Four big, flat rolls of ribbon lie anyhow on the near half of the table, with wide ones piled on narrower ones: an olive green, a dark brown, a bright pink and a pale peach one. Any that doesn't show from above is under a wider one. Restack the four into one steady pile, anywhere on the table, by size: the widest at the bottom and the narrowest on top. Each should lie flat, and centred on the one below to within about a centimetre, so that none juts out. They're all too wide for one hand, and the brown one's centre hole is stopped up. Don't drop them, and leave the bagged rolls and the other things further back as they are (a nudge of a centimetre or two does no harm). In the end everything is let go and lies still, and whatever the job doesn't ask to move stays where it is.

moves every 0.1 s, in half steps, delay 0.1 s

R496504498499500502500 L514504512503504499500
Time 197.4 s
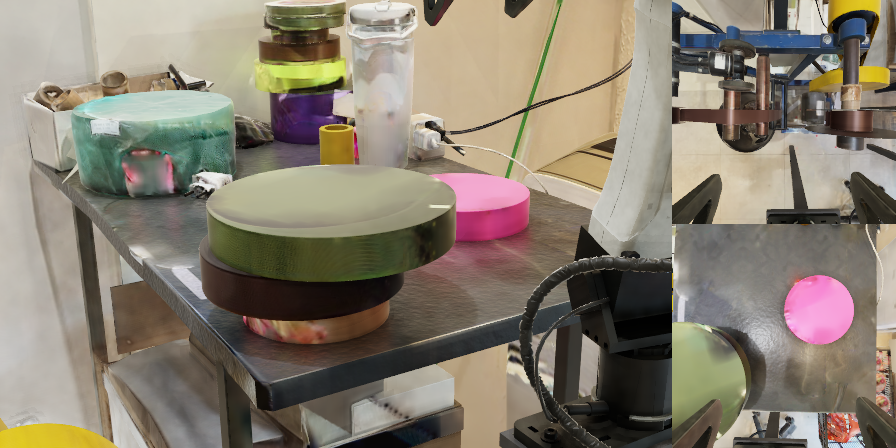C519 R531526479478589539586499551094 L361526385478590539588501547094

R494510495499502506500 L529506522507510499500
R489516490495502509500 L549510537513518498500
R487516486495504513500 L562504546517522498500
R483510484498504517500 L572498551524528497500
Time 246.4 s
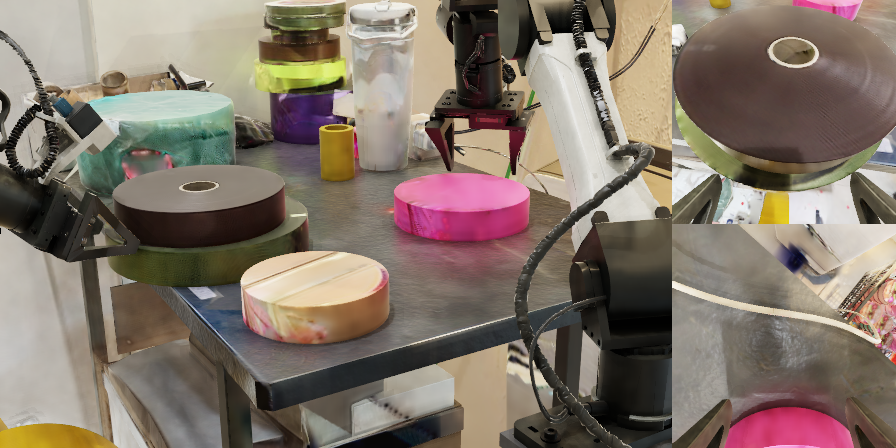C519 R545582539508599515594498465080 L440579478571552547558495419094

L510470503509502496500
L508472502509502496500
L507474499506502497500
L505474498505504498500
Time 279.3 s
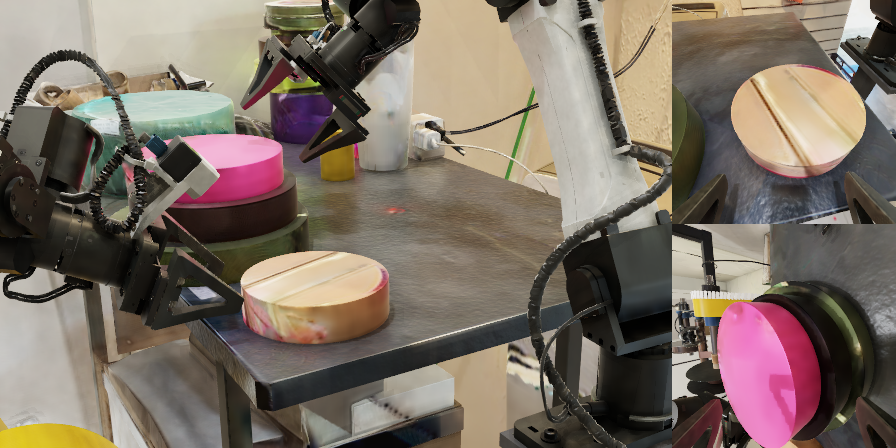C519 R479559503427568490562571533094 L473580445587541528530502405086

R501508521500502504500 L509564466479510501500
R499504520502502505500 L509562466480508503500
R500504518502502505500 L510560469480508503500
R498504517499502506500 L510556472483508502500
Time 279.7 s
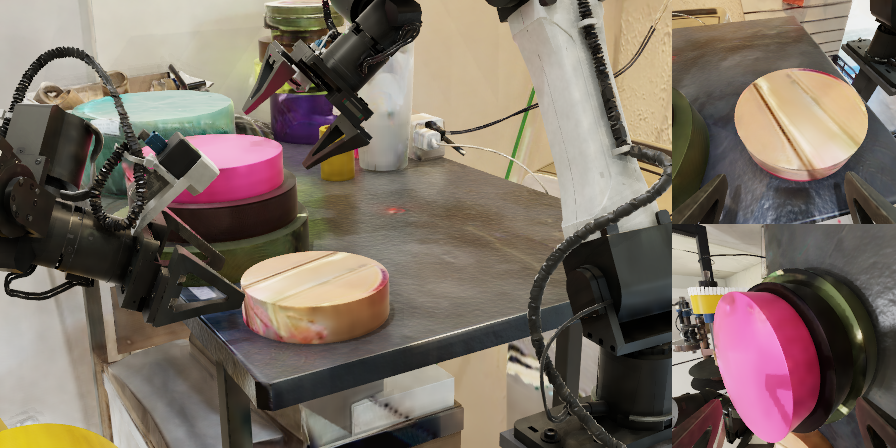C519 R480560501428569487563572529094 L473579445587541529530503405086

R499504515499502506500 L510552476483508502500
R498502517502502505500 L511550479485506503500
R497502523503502506500 L510552476483506502500
R495498527507502508500 L510558472482508504500
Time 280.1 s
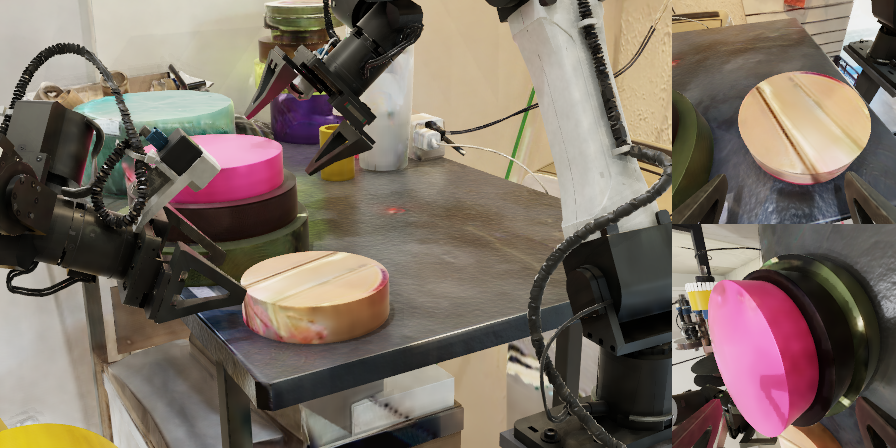C519 R481562499429569484564572526094 L474578446587540530531505405086

R495496531509502509500 L509560471480508503500
R494496533510502507500 L509560471480508503500
R494496533510502507500 L508560468478508502500
R496496534511502508500 L507558470480508503500
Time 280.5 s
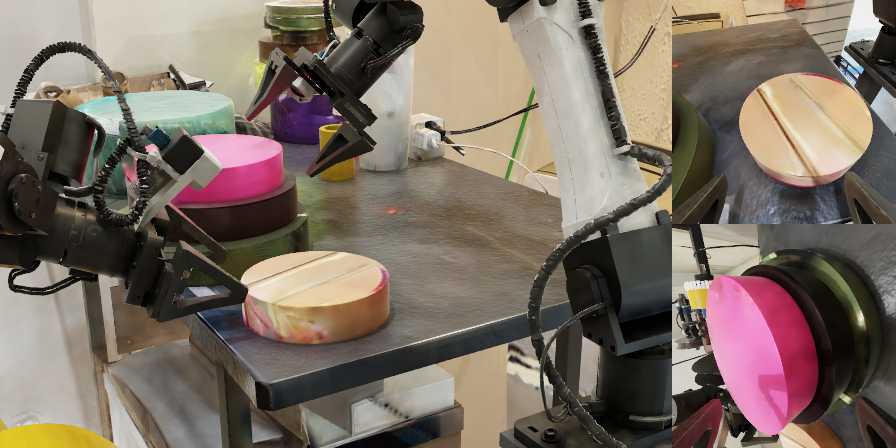C519 R481562499429569483564572525094 L474578446587540530530505405086

R492496532511502508500 L503554472480508503500
R493498530510502507500 L501540476483506502500
R494498529511502506500 L500522482488504501500
R497496523509502505500 L499508488494502499500
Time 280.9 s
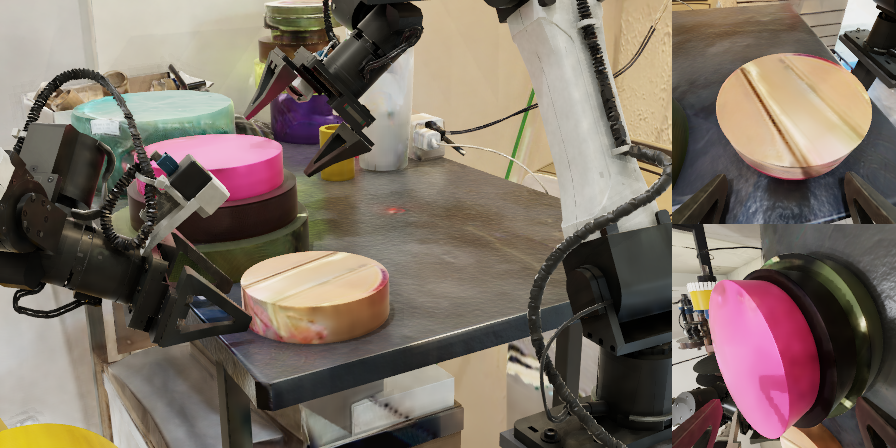C519 R480562500428568484563573526094 L475585444587544525528498404086

R498492517507502504500 L499502493
R497490510 L498502495
R498492504 L499504497
R500496500 L499504497
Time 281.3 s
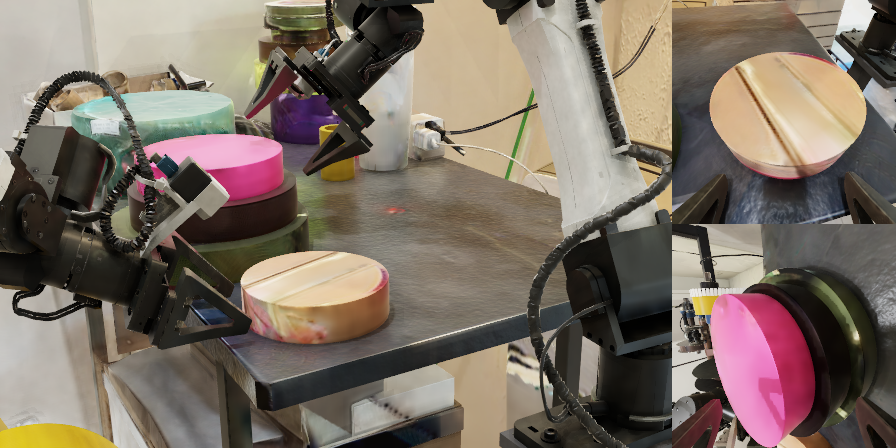C519 R480562502427567487562573528094 L475585443587543524527498404086

L499504497
hold
hold
hold
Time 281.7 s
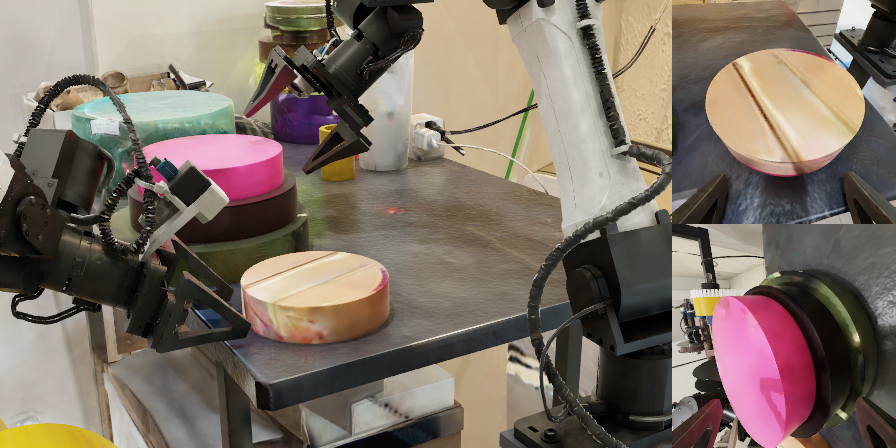C519 R480562503427567487562573528094 L475586442587543523527497404086

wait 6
R495516497
R489534494
R489534494
R483520489
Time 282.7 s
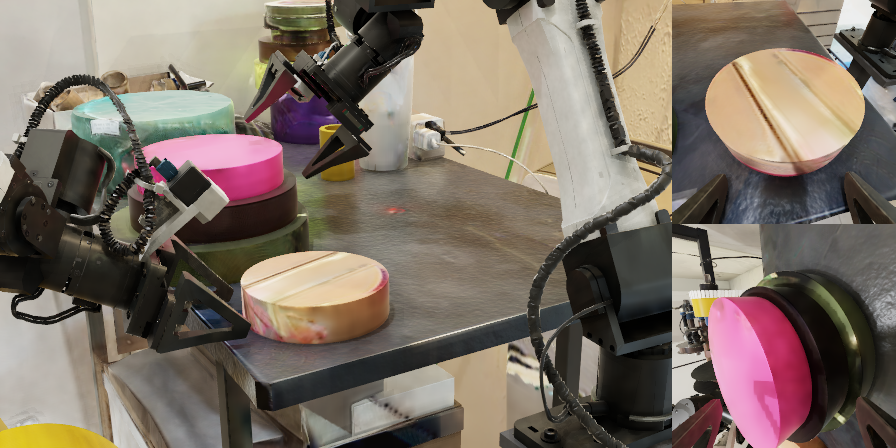C519 R480565502427567487563574526094 L475586442587544523527497404086

R477500488
R472494481
R470492475502496501500
R474488477
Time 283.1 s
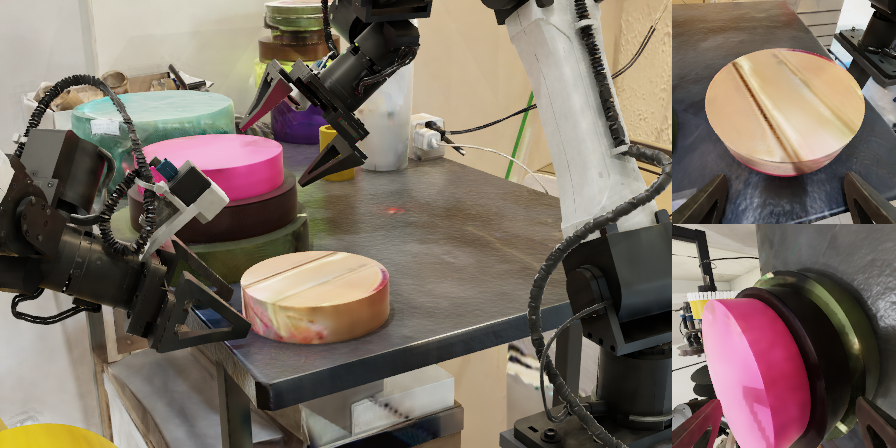C519 R477565502426566487562574526094 L475586442587544523527497404086

R479484480505496503500
R484484483505498503500
R486490488504498500500
R487494491
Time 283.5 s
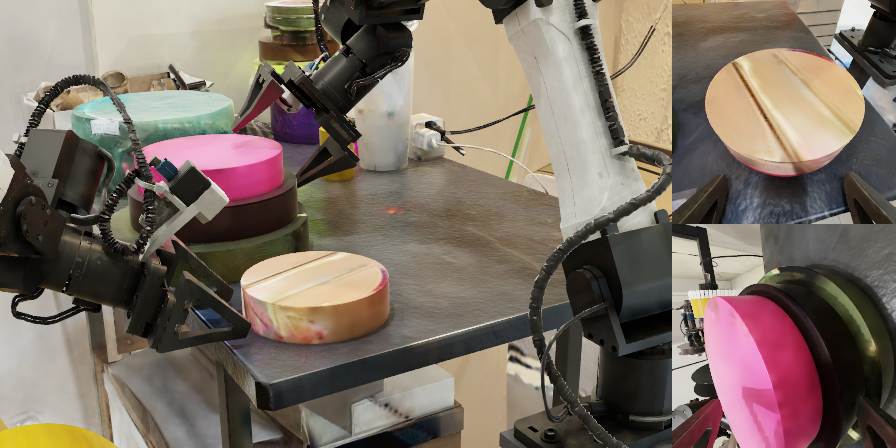C519 R476565501426566487562574526094 L475586442587544523527497404086

R485498494504498497500
R486498493
R486498493
R486498493
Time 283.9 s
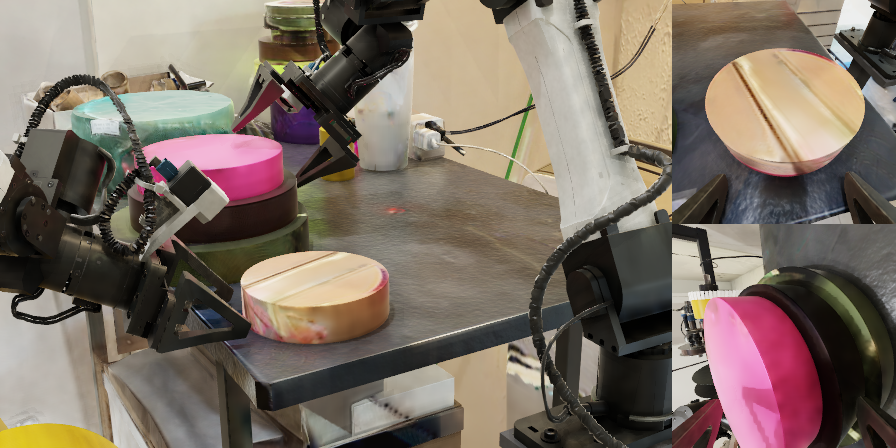C519 R476565501426566487562574525094 L475586442587543523527497404086

R486498493
R486498493504496497500
R488498494
R488494494
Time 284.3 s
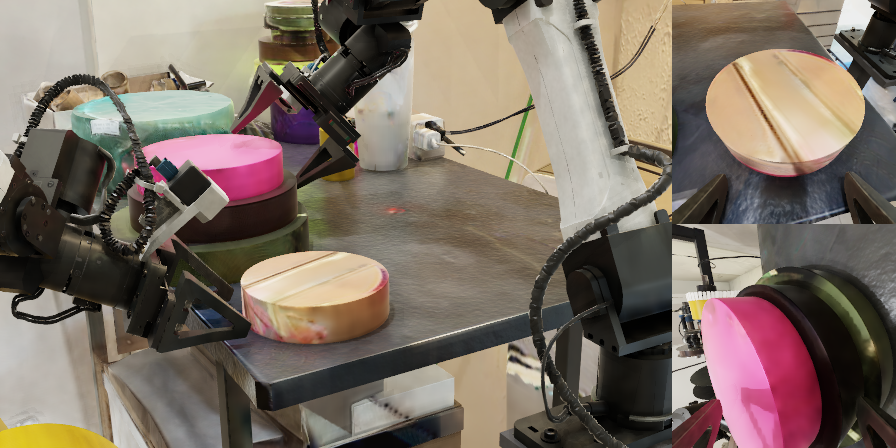C519 R476566501427567488563573526094 L475586443587543523527497404086

R489494494
R491494495
R493494496
R496494495
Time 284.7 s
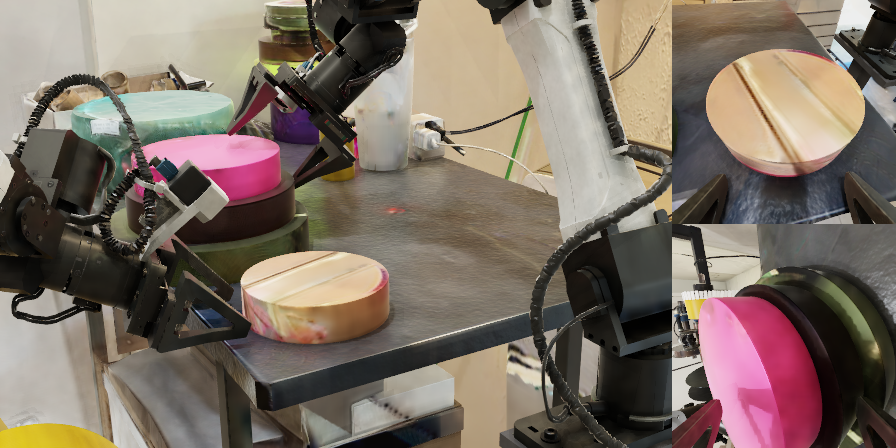C519 R475566501428568488564572527094 L475586443587543523527497404086

R497494496
R497494496
R497494496
R497494496
R497496496
R499496497
hold
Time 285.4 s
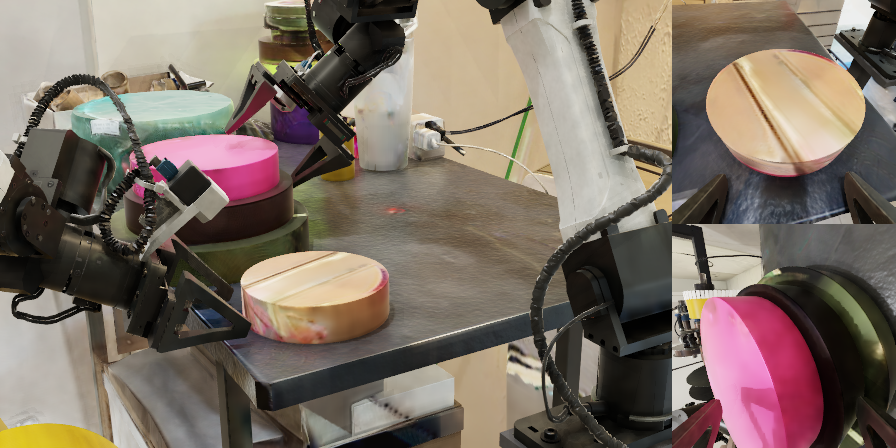C519 R475565501428568488563572527094 L475586443587543523527497404086

hold
hold
hold
hold
